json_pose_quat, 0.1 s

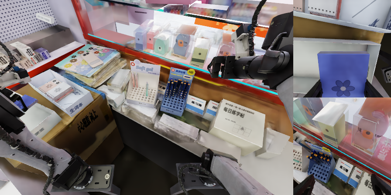R 277 -276 196, 82 0 -58, 0 -100 0, 93. L 200 467 87, 18 -5 -98, -39 -92 -2, 65. Camera -82 2 454, 65 -2 -76, -2 -100 1
{"right": {"position": [0.277, -0.276, 0.196], "rotation": [0.002, 0.887, 0.000, 0.461], "gripper": 0.093}, "left": {"position": [0.200, 0.467, 0.087], "rotation": [0.008, 0.975, -0.201, 0.096], "gripper": 0.065}}

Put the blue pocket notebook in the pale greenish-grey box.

{"right": {"position": [0.277, -0.276, 0.197]}, "left": {"position": [0.173, 0.476, 0.066], "rotation": [0.017, 0.970, -0.222, 0.098], "gripper": 0.059}}
